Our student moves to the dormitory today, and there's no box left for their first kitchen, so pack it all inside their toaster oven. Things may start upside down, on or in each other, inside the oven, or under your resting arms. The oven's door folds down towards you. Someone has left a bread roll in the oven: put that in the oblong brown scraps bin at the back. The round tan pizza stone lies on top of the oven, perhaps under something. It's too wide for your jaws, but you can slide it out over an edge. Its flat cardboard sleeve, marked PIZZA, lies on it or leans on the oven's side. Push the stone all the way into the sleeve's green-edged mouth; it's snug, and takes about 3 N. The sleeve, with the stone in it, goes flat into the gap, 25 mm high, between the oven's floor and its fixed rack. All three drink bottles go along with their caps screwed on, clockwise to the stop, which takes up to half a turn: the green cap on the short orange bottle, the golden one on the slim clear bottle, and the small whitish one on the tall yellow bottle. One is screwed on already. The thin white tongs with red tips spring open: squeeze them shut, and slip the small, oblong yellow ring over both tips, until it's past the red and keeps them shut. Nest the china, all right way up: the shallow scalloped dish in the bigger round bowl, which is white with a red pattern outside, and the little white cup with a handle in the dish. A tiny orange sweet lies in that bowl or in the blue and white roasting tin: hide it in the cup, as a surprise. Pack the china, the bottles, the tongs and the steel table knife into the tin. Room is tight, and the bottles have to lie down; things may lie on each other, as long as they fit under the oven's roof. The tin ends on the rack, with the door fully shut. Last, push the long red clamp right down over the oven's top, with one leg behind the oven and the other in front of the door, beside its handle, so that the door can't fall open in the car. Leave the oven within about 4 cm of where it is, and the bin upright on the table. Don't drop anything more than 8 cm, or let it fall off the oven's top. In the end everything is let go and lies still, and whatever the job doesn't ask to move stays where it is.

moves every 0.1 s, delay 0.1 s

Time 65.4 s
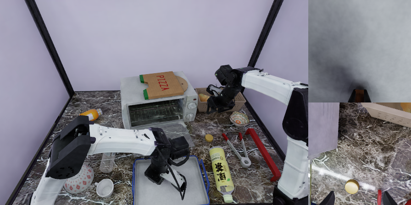C541 R567645389484598515597512521059 L502669325499600499444499417009

R496535452483521485500
R498529461486518487500
R501521474490513490500
R504515482492509492500
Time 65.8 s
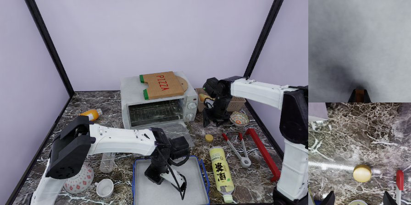C541 R564653379494600506600505505059 L502669325499600499444499417009

R506511487493506493500
R506511488493504494500
R506511488493503494500
R505511488494502494500
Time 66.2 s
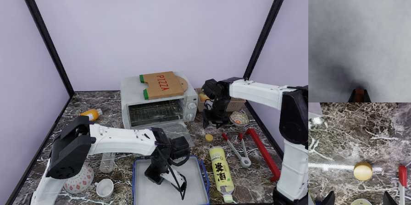C541 R564653378495600506600505501059 L502669325499600499444498417009

R504511489494502494500
R503510491495501496500
R502508494496500497500
R502504497
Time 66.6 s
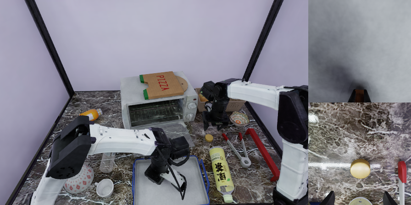C541 R565656376500600501600500500059 L502669325499600499444498417009

hold
hold
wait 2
R497508504503500501500 L497491499500500501492
R496517507506500502500 L492482497499500503492
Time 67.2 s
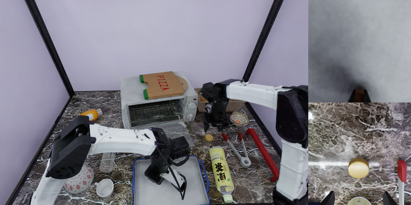C541 R566656375501600500600499500059 L502669325499600499444498417009

R496526505506500502500 L493468498
R495528507506500502500 L496454499500500501492
R494523510507500503500 L495447499500501499492
R494520512506500502500 L491448497501502498492
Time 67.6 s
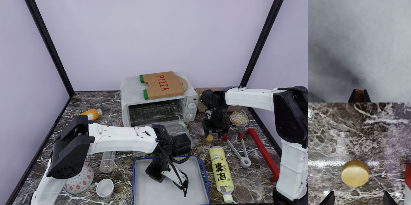C541 R567665373502600499600498500059 L504663326500600499444499417009

R495518511505500502500 L478449493501506499492
R495515509504500501500 L471443490502511498492
R496510508504500502500 L464438489503516496492
R496504508504500502500 L456441486503519497492
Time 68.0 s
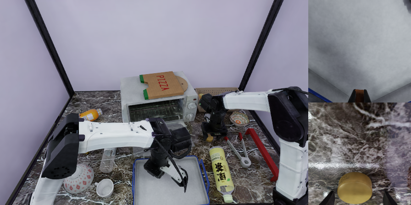C541 R567670373502600500600498500059 L501653326501600501439502421009

R496501509504500502500 L456453486502519499492
R496501509503500502500 L453464485501520500492
R496501509503500502500 L450472485501522500492
R496501509503500502500 L450477485501520500492
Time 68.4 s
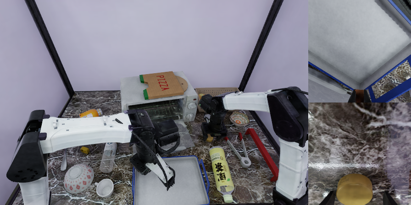C541 R567670373502600500600498500059 L490644322503600503426504433009

R496501509503500502500 L450481486501520499492
R496501509503500502500 L451487488500519499492
R496501509503500502500 L453494489500517500492
R496501508503500502500 L454500491499516500492
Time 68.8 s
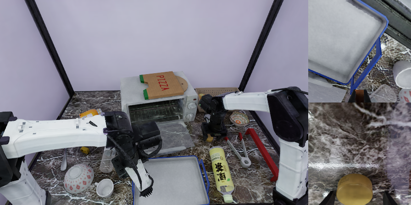C541 R567670373502600500600498500059 L476642319502600502415503448009

R496501508503500502500 L456504491499515499492
R497501506 L456507491498514499492
R498501503 L460508491498513499492
R499501502 L467506492498512498492
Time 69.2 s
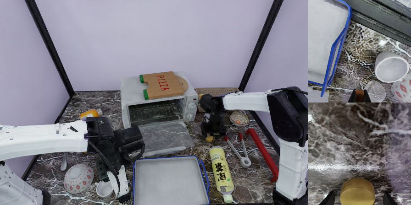C541 R566670374501600502600499500059 L464646317500600502409500459009

R499500502 L473506492498510498492
R499501502 L476504492497509498492
R499501502 L483501493497506497492
L485501492497505498492
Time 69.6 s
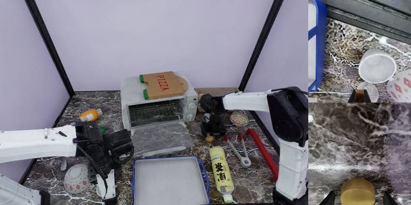C541 R566670375500600503600500500059 L458649317499600501406500466009

L487502492497503498492
L487503491497503499492
L487503491497502499492
L487502492497502499492
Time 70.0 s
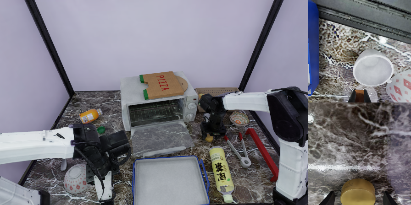C541 R566670375500600503600500500059 L456651316499600501405499469009

L486502492497501499492
L488501492497501499492
L490498492497501499492
L492497492498501498492
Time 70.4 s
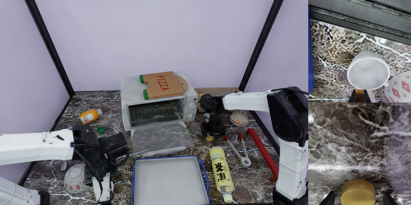C541 R566670375500600503600500500059 L455653316498600501405499470009

L492496493498500498492
L492496492497500498492
L492495492
L492496493
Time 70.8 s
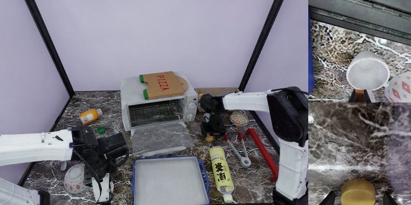C541 R566670375500600503600500500059 L455652315501600500405501470009

L493498494
L493501496
L496501497
L498501499
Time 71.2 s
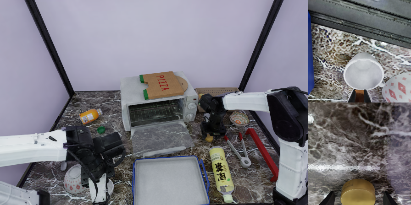C541 R566670375500600503600500500059 L453652314501600498405500470009

hold
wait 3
R500500502 L502508503502499499492
R500500504 L504515504502499497492
R500500504 L503521504502498497492
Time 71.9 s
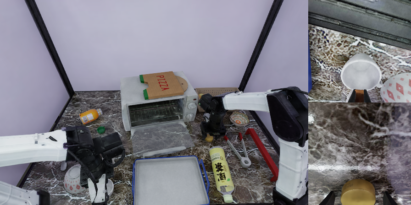C541 R566670375500600503600500500059 L452653314500600498405499470009

R501500502 L504520505502498497492
L506516505503498497492
L507510505503499497492
L506509505502499497492
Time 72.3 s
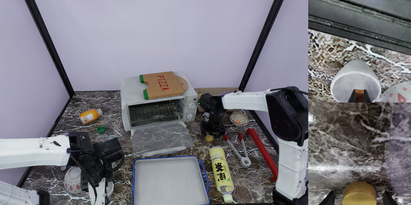C541 R565670376500600503600500500059 L451659313500600498405499469009

L506508505502499498492
L505510504
L504508504
L503508503
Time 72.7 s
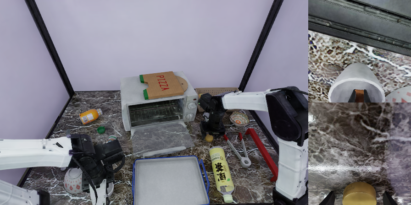C541 R565670376500600503600500500059 L452661313500600498405499469009

L502508503
L502507503501499499492
R501500499500500499460 L503505503
R500500499500500499460 L505502504
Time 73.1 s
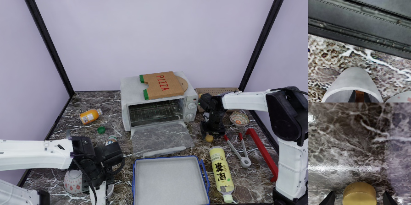C541 R566670376501600504600499500045 L451663313500600497405499469009

R500501498499500500460 L505501504
R500501497499500500463 L504501503
R500501498499500500463 L504501503
R500501497499500500463 L504501503
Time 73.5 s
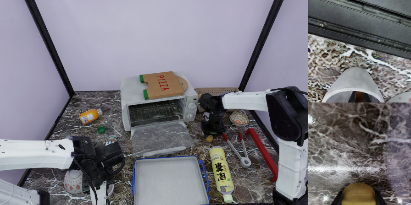C541 R566670376501600504600499500038 L451663314500600498405500469009

R500501498 L502501502
R500501497
R500501497 L500500501501500500514
R500501497 L499500501501500500509
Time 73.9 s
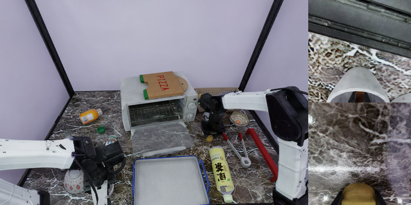C541 R566670376501600504600499500038 L452663314502600498405501469009

R500501498 L499500501501500501508
R500501498
R500501497
R500501498
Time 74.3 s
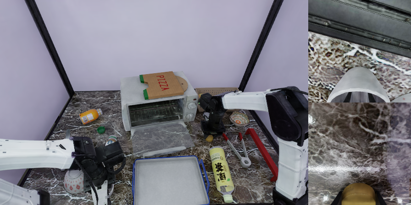C541 R566670376501600504600499500038 L452663314501600499405501469018

R500501498
R500501497
R500501497
R500501497
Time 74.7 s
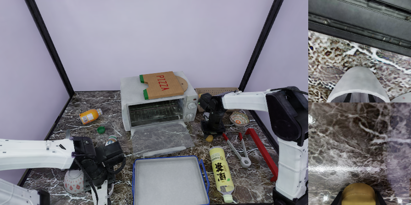C541 R566670376501600504600499500038 L452663314501600499405501469018

R500501498
R500501497
R500501497
R500501497
R500501497
R500501497
R500501497
R500501497
R500501498
R500501498
R500501497 L497490498499500501500
R500501497 L492481495498500503500
R500501497 L493470496
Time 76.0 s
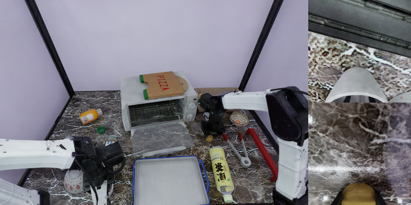C541 R566670376501600504600499500038 L450663314498600498405497469018

R500501498 L496463498
R500501498 L498460501501497498500
R500501497 L499461503501494497500
R500501497 L494470507501486498500
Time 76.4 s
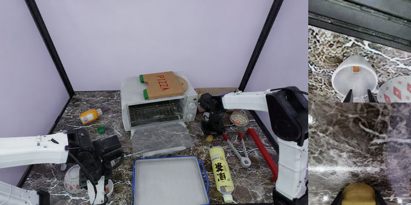C541 R566670376501600504600499500038 L451652314499600498405498468018

R500501497 L490478512501479498500
R500501498 L485487514500474499500
R500501498 L485491515501471499500
R500501497 L486492517501469499523
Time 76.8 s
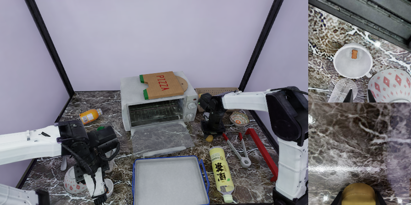C541 R566670376501600504600499500038 L446648317498600498415497448018

R500501497 L486493518502467499523
R500501497 L484493521502464499514
R500501498 L484493522503462499500
R500501498 L482492524503459498500
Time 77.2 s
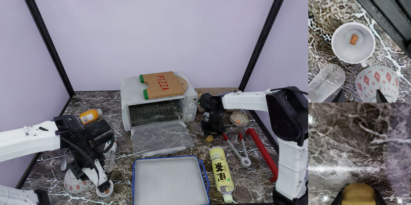C541 R566670376501600504600499500038 L440648322497600497437496422040

R500501497 L482492525504457498500
R500501497 L481492525504456498500
R500501497 L481493525504456498500
R500501497 L480494526504456498500
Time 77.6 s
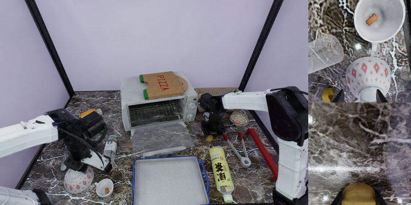C541 R566670376501600504600499500038 L433648328498600498475497403040

R500501497 L480495527503455499500
R500501498 L479497527503455499500
R500501498 L479498527503455499500
R500501498 L477499527504455499500
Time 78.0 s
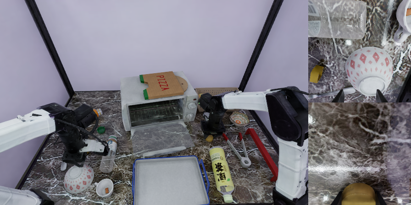C541 R566670376501600504600499500038 L425648334497600496520497402040

R500501497 L478499529505456498500
R500501498 L477500531506456498500
R500501497 L477501532506456498500
R500501497 L476502532506455498500
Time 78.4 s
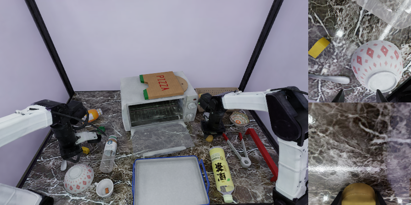C541 R566670376501600504600499500038 L416649338498600495560497420040

R500501497 L476502533507455498500
R500501498 L475503533507455498500
R500501497 L474503534507455498500
R500501497 L473504534507455498500
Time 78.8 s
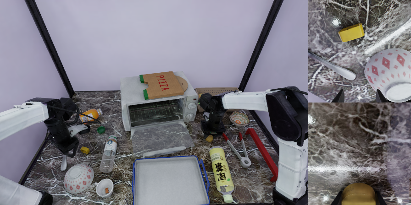C541 R566670376501600504600499500038 L408651344498600495589499453040

R500501498 L472504534507455498500
R500501498 L473504533508455498500
R500501498 L473503533508455498500
R500501497 L475502530508459498500
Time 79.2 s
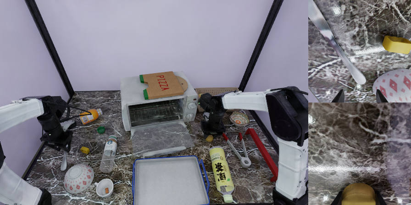C541 R566670376501600504600499500038 L399654349499600495600500496040

R500501497 L478501528507464499500
R500501497 L486499522507475499500
R500501497 L493497518506485499500
R500501498 L498496514506493499500
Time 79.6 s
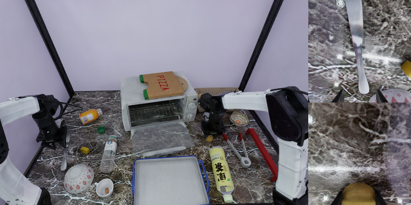C541 R566670376501600504600499500038 L394656353500600497597501524040

R500501497 L499495514506496499500
R500501498 L498496513506498499500
R500501498 L498496512505498499500
R500501498 L498496511505499499500
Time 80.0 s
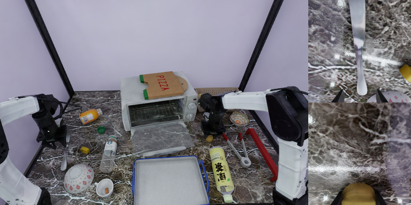C541 R566670376501600504600499500038 L394655354501600498596500527040

R500501497 L499497508504499500500
R500501497 L500499504
R500501497
R500501498
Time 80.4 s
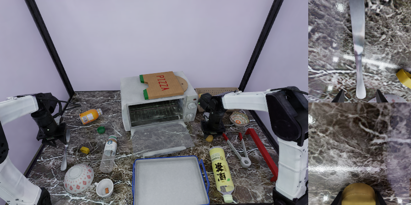C541 R566670376501600504600499500038 L393655356501600502596499528040

R500501498
R500501498
R500501497
R500501497
R500501497
R500501498
R500501497
R500501497
R500501497 L499509503501500501500
R500501498 L498518507502500501500
R500501497 L498527505
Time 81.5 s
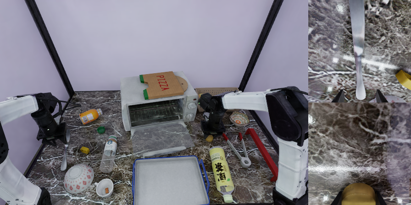C541 R566670376501600504600499500038 L393656357500600503596499528040

R500501497 L499530502
R500501497 L499530500498500501500
R500501498 L499522501
R500501497 L499519501
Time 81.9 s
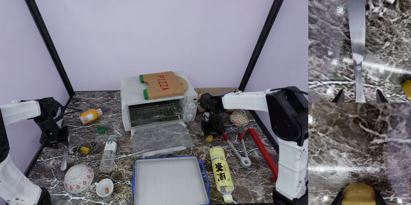C541 R566670376501600504600499500038 L393662357500600504596498528040

R500501497 L499518499
R500501497 L499519496497500501500
R500501498 L499520495496500501500
R500501498 L499519495496499500500
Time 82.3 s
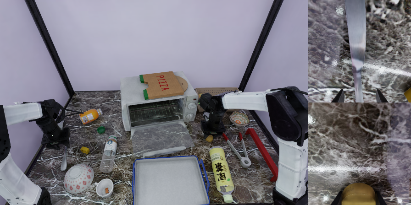C541 R566670376501600504600499500038 L393665358500600505596498528040

R500501498 L499519495496499500500
R500501498 L499517494496500500500
R500501497 L500514495496500501500
R500501498 L500511495496500501500
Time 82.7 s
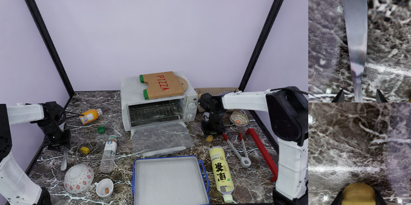C541 R566670376501600504600499500038 L393667357500600504596499529040

R500501497 L499510495496500501500
R500501498 L499509495496500501500
R500501497 L499509495497500501460
R500501497 L499508495497500501460
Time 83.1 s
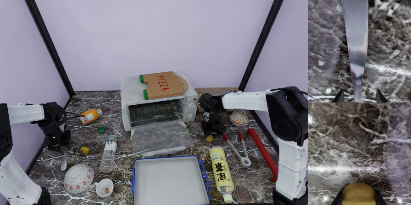C541 R566670376501600504600499500038 L393668357501600502596499529022

R500501497 L499505497498500501478
R500501497 L500505496
R500501497 L500505496
R500501498 L500505496
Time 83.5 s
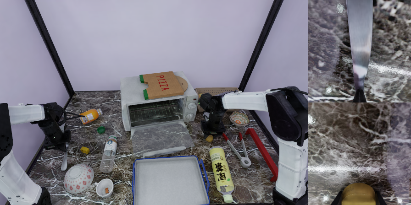C541 R566670376501600504600499500038 L393668357500600503596499529000

R500501498 L500505496
R500501497 L500505496
R500501497 L500505496
R500501497 L500506496
R500501498 L500506496
R500501498 L500506496
R500501498 L500506496
R500501497 L500506496
R500501498 L500506496
R500501497 L500506496
R500501497 L500506496
R500501497 L500506496
R500501497 L500506496
R500501497 L501496491495500500500
R500501498 L502487485493500499500
R500501498 L502474488494500499500
R500501498 L501461492496500500500
R500501498 L501454504502500501540
R500501497 L501452511506501501540
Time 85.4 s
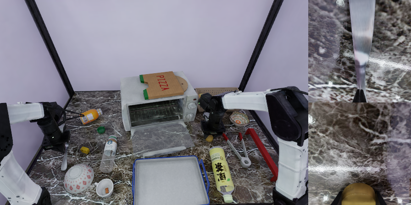C541 R566670376501600504600499500038 L393663355501600497596500529009

R500501498 L502464507505501501530
R500501497 L502476503503501501500
R500501497 L502485500
R500501497 L501486501
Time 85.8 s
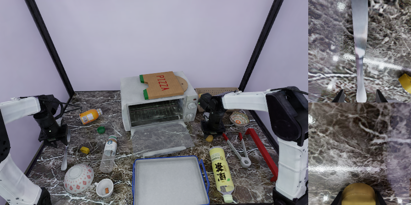C541 R566670376501600504600499500038 L394658356500600499596500529039

R500501497 L501486503
R500501498 L501486503
R500501497 L500487504503501501500
R500501497 L500490504
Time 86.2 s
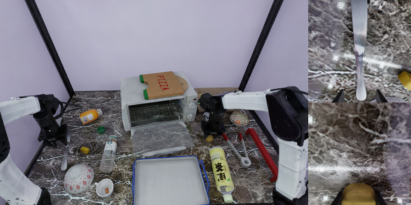C541 R566670376501600504600499500038 L394655356500600500596500528039

R500501497 L499495502
R500501498
R500501498
R500501498
